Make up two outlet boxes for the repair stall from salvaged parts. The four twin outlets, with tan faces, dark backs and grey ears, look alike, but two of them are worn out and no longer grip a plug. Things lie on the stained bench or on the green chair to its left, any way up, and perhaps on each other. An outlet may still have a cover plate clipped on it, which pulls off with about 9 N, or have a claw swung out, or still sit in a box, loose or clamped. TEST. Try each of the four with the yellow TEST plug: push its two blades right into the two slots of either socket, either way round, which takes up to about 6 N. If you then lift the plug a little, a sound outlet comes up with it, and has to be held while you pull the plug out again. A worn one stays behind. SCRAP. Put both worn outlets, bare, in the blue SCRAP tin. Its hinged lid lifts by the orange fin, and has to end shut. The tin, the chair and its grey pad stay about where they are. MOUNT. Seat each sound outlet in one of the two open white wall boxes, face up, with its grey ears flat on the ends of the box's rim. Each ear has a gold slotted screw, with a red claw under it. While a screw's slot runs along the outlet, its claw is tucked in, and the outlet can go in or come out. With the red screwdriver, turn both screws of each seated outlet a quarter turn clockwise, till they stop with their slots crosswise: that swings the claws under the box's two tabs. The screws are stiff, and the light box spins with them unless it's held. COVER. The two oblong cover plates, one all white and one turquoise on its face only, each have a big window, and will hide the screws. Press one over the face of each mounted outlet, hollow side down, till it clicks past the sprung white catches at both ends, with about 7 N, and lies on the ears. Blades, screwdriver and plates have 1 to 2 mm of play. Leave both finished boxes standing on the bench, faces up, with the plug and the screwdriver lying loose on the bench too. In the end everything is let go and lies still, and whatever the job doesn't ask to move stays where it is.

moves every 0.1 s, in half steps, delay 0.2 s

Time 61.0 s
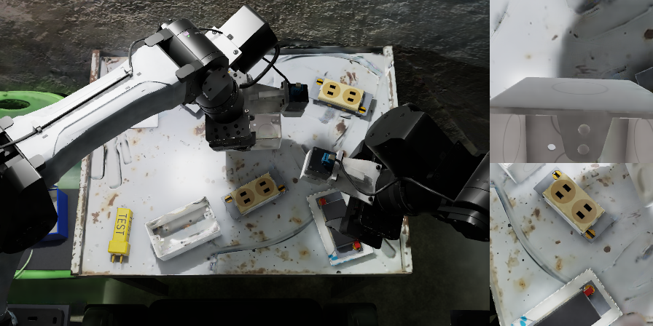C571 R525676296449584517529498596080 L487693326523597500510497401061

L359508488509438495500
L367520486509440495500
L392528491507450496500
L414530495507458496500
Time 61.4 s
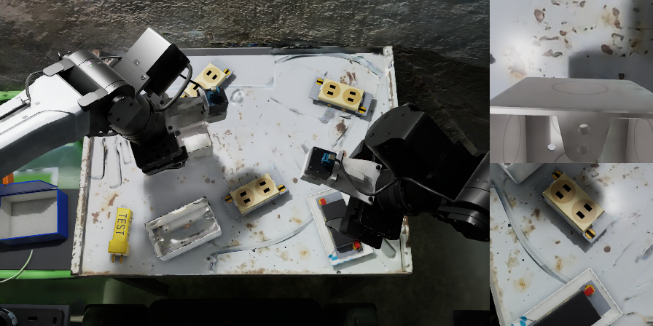C571 R525676296449584517529498596080 L461692320521597507540498408061

L452536507507474496500
L475542508505484497500
L492540511505492497500
L496538509504494498500
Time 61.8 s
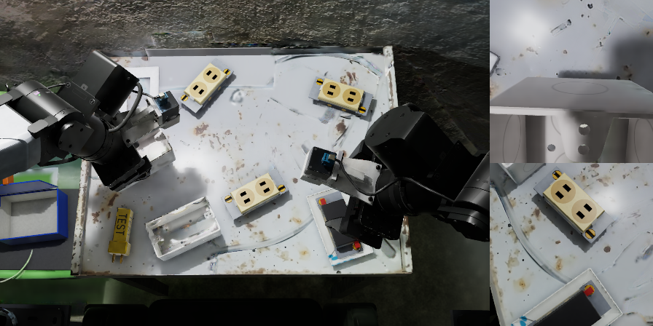C571 R525676296449584517529498596080 L451697318520597512554499416061

L495538507
L495542503
L493546499
L490550498
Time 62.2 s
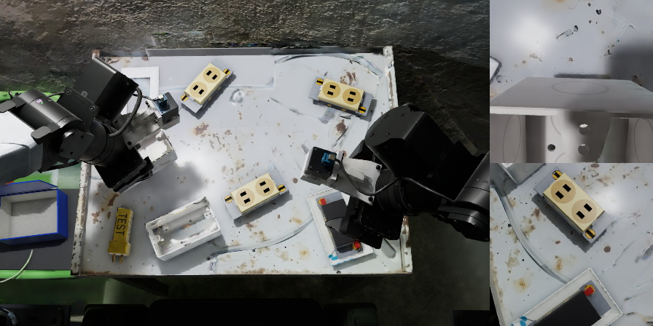C571 R525676296449584517529498596080 L451699319522596515555500417061

L489548497
L492546497
L491544496
L491544496
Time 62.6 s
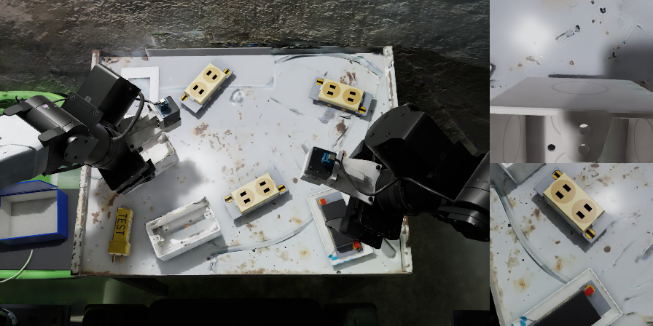C571 R525676296449584517529498596080 L451703319522596515555500417061

L490538494
L491532496
L491526496
L490526494
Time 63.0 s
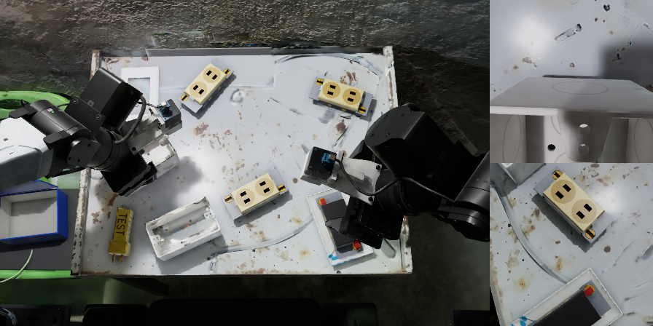C571 R525676296449584517529498596080 L452705319523596515556500417061

L487526493
L487526493
L489522492
L494514497
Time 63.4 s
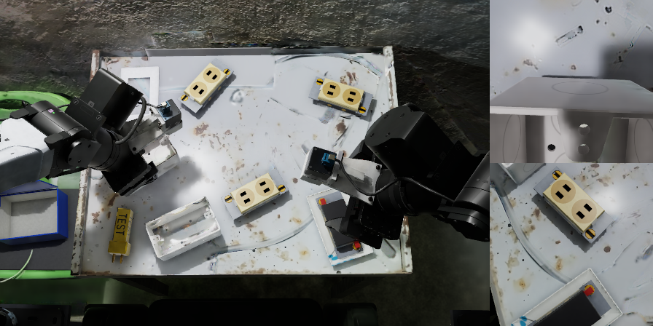C571 R525676296449584517529498596080 L451707319522596515556500417061

L496504502
hold
hold
hold
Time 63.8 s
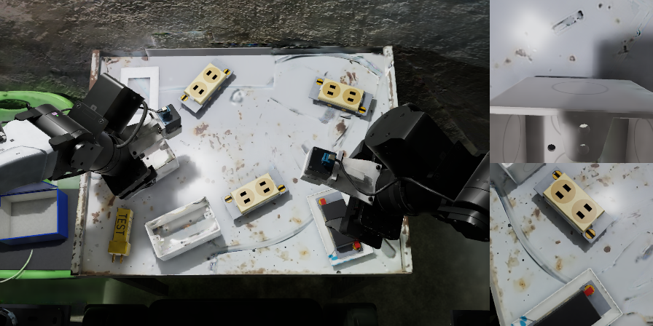C571 R525676296449584517529498596080 L451708318521597514556500417061

hold
L497502499500500500520
L497502499500502500520
L499500498500502500512
hold
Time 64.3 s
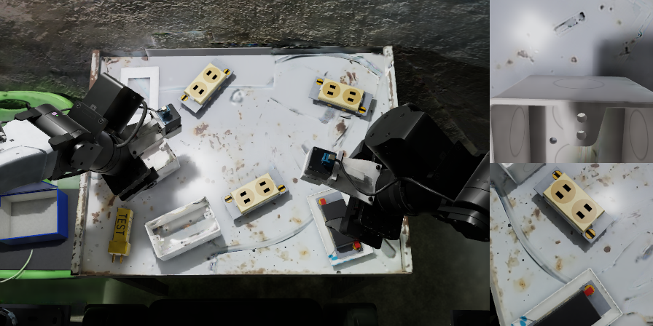C571 R525676296449584517529498596080 L450708318521597514556500417080

hold
hold
hold
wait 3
L498482501
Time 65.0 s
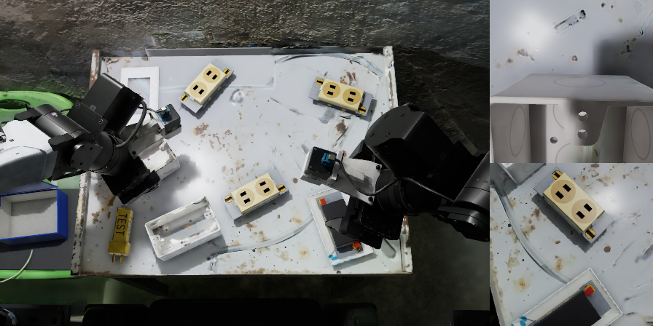C571 R525676296449584517529498596080 L450708318521597514556500417081

L496466502
L496446502
L501426506
L506412508505498497500
L506412503
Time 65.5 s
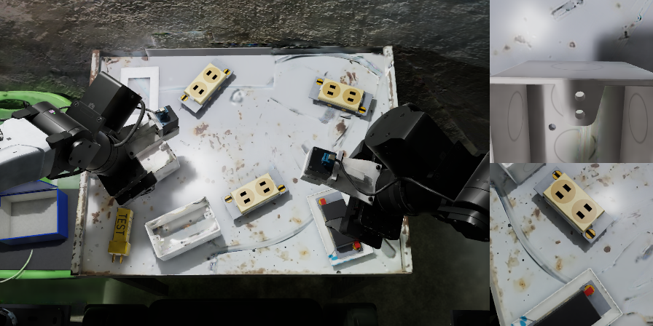C571 R525676296449584517529498596080 L449705318519597513555500417081

L524422521507486492500
L545432540513476486500
L560450577519466481500
L570466606522460477500
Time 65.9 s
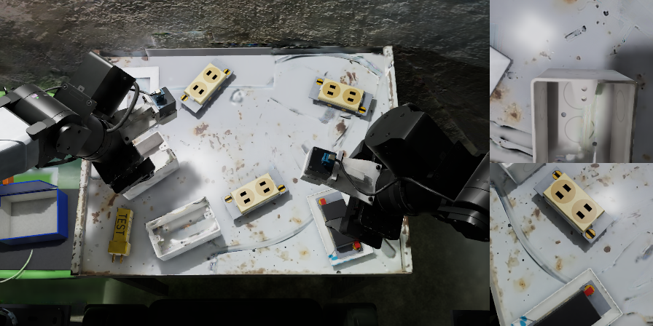C571 R525676296449584517529498596080 L452694321522596517559501419081

L576482621523458475495
L577488622523460475495
L566482601522466477494
L556476586521472480494
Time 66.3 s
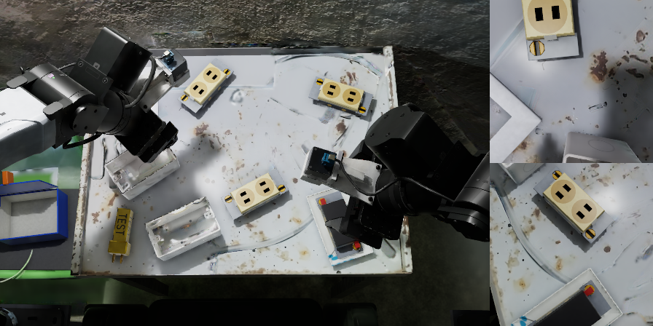C571 R525676296449584517529498596080 L461693335527592528572500431076

L538474557517480485494
L528478537512488489494
L521482523508494494494
L519484519509496495494
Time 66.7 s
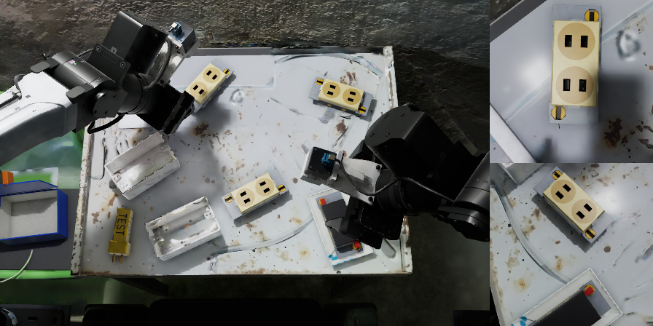C571 R525676296449584517529498596080 L466692344529589536579500438068

L518484518507496496495
L517486516507496496500
L516488514505498497500
L509492509
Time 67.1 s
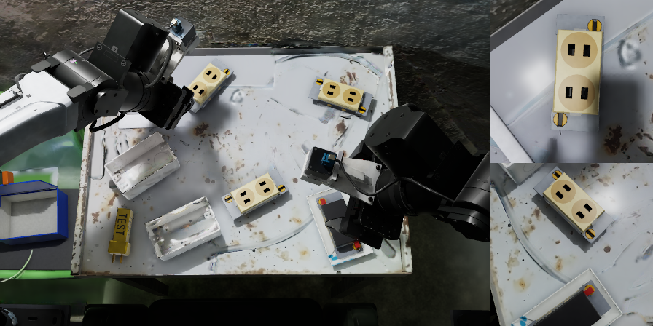C571 R525676296449584517529498596080 L467691345529588538580500440061

L505498504
hold
hold
hold
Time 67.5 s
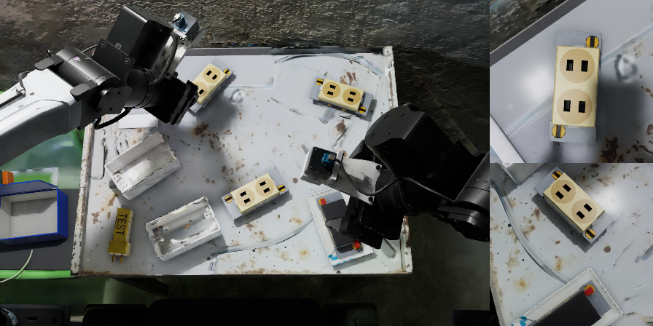C571 R525676296449584517529498596080 L468690346530587540580500440061

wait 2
L507516510500504500500
L514534522499508498500
L521554532499508498500
L523560531499510498500
L518540522501508497500
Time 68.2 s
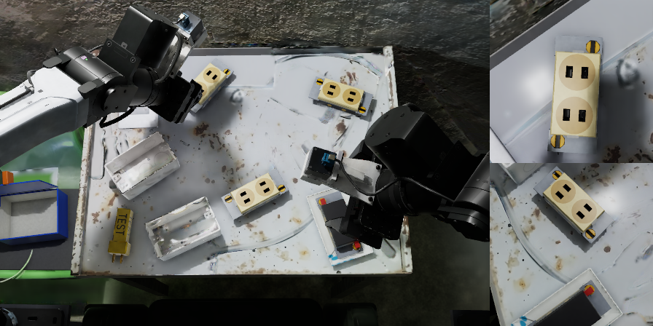C571 R525676296449584517529498596080 L470695348529587539579501439061

L518526522503506496500
L518518522504506495500
L518520522504506495500
L515526515
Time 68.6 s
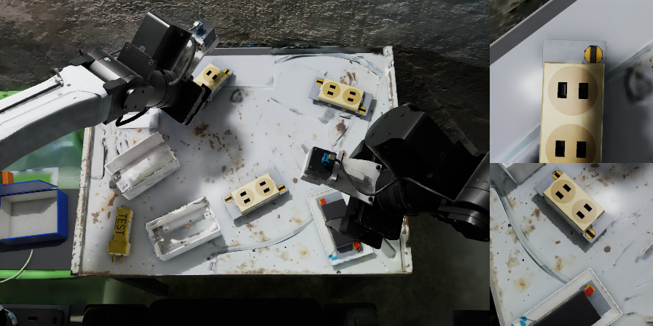C571 R525676296449584517529498596080 L473702351530587538578501438061

L511520508
L511514508
L509510509
L509512509
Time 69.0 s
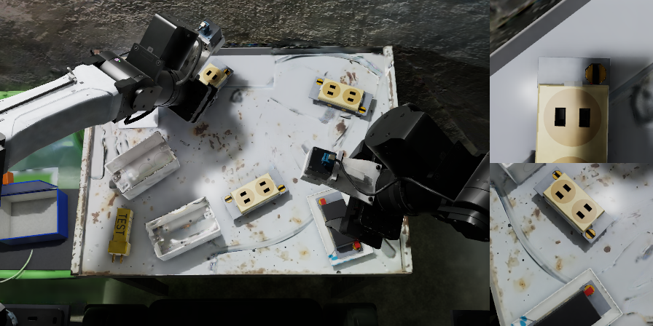C571 R525676296449584517529498596080 L474706353530587539578501437061

L508516507
L507518505
L505512504
L504506503
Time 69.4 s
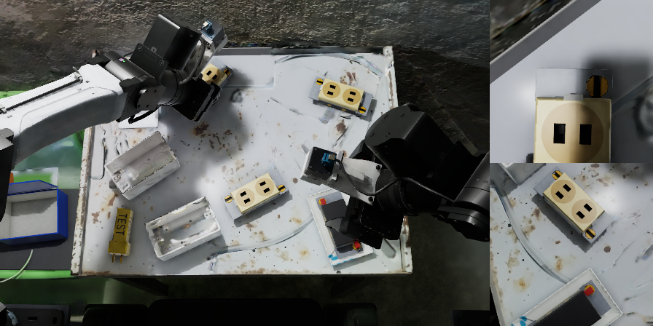C571 R525676296449584517529498596080 L475708355530587539578501437061

hold
hold
hold
L502504499
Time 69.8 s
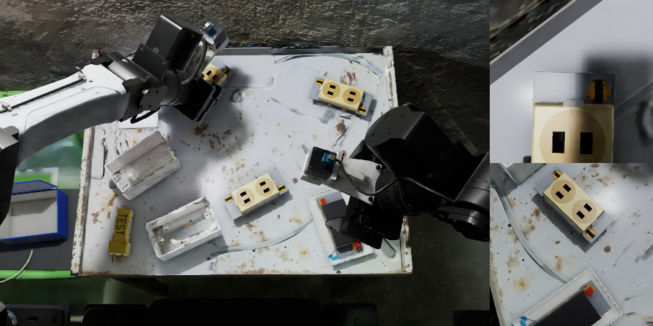C571 R525676296449584517529498596080 L476708355531587539578501437061

hold
hold
hold
hold
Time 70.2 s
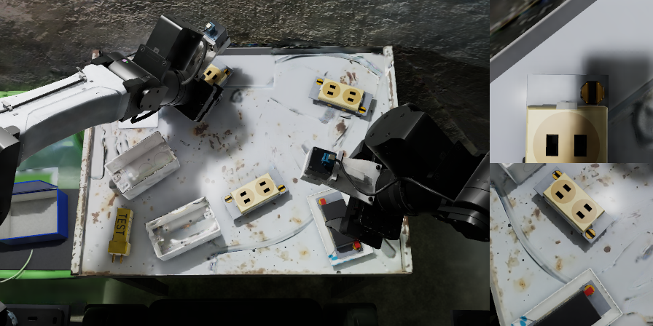C571 R525676296449584517529498596080 L476709355532587538576500435061

hold
L498500501500498500493
L498498501500498500493
L498498501500498500486
L498500501500498500486
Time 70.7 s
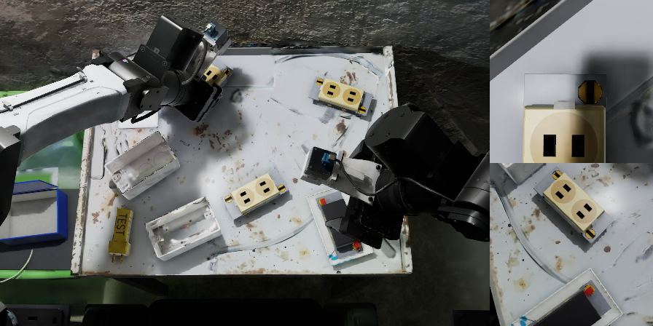C571 R525676296449584517529498596080 L476709355532587538576500435054

L498498501500498500486
L498500501500498500486
L498500501500498500488
L498500501498498501493
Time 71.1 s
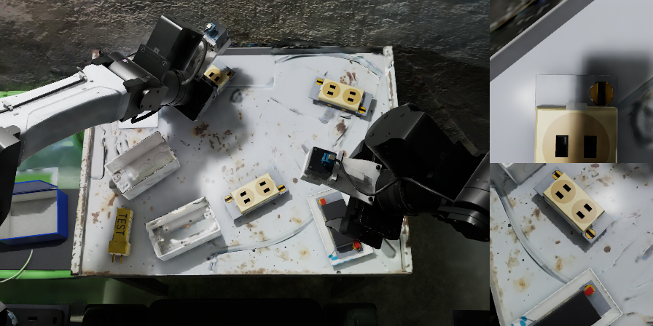C571 R525676296449584517529498596080 L476709355532587538576500435039

L498500501500498500493
L497500499498500501493
hold
hold
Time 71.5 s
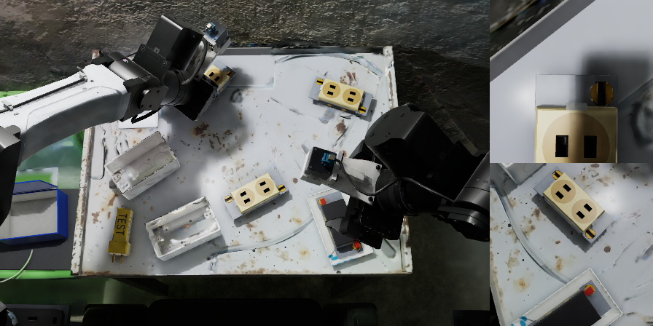C571 R525676296449584517529498596080 L476709355532587538576500436039

hold
L500486500
L500470500
L501446502
L501426502
L501416488
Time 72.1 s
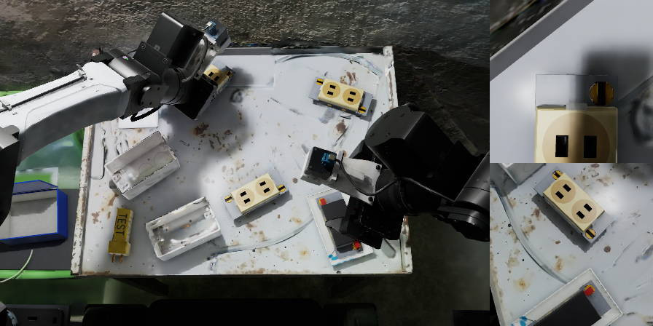C571 R525676296449584517529498596080 L476707355531588537577500436039

L498408474
L496422444505502497490
L500440421506504495490
L500476417505504497490
